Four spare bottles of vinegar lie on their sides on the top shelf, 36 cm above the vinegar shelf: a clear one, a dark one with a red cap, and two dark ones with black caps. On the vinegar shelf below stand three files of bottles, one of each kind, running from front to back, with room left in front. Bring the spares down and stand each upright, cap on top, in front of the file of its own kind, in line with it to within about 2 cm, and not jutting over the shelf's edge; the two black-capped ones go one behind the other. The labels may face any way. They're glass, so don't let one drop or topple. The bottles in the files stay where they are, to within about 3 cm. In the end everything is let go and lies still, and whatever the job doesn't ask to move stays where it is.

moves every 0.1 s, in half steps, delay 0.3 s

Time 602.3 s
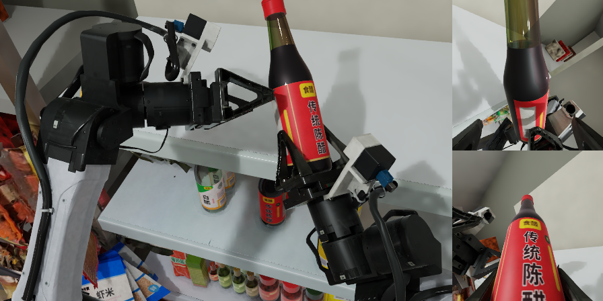C545 R520597352475449583583533545060 L508588356597518518525430433091

R486492490510492498490 L534506511
R484494490510492496490 L529502505
R484494490508492497490 L524500500499504496500
R484494490508492497490 L520500501
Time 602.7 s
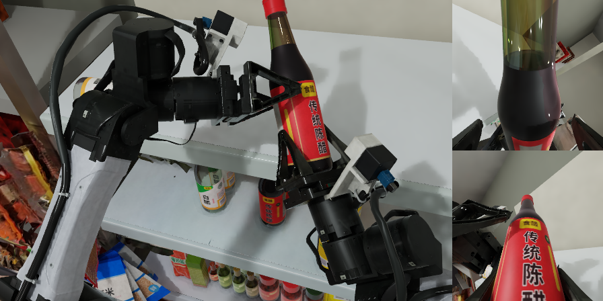C545 R520596352476449582583534545060 L516589359597518517525428436091

R486494490508492497490 L520502499
R486494490508492497490 L520502499
R488492490508492497490 L516502497
R488492490508494497490 L512502498
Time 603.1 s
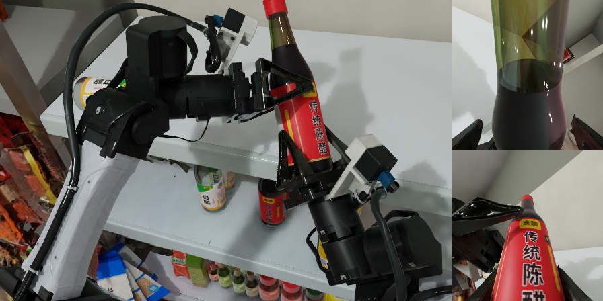C545 R520597352476449582583533545060 L519589360597517517524428435091

R490490489510494496490 L509502494500504498460
R490490489510492496490 L507502493502506498460
R490488489508492497490 L505502491500506498460
R490486489508492497490 L503502491500504498460
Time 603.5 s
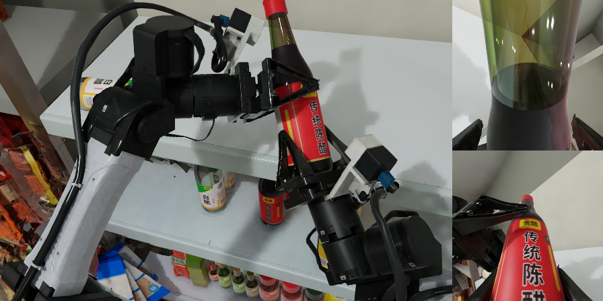C545 R520597352476449582583533545060 L520590361597517517524427436071

R489484492510492496490 L502502489500504498460
R489484492510492498490 L500502490500504500460
R487484492510492498490 L500500490
R486484490510492498490 L500500490
